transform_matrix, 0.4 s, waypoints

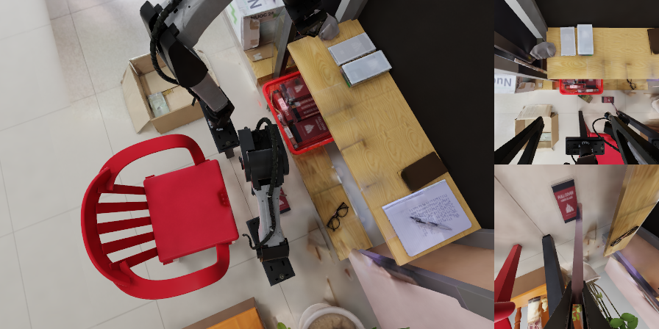R 89 -71 303, 22 -50 -84, 92 -18 34, 12. L 279 277 766, 47 -1 -88, 0 -100 1, 93. Camera -26 -98 1232, 8 19 -98, 93 -37 0
right matrix: 0.322 0.922 0.216 0.089 0.850 -0.181 -0.495 -0.071 -0.417 0.343 -0.841 0.303; gripper: 0.012
left matrix: 0.880 0.005 0.474 0.279 0.010 -1.000 -0.008 0.277 0.474 0.012 -0.880 0.766; gripper: 0.093

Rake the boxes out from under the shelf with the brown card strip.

right matrix: 0.346 0.886 0.308 0.106 0.865 -0.175 -0.470 -0.062 -0.362 0.429 -0.827 0.309; gripper: 0.000
left matrix: 0.880 0.004 0.475 0.279 0.010 -1.000 -0.009 0.277 0.475 0.012 -0.880 0.766
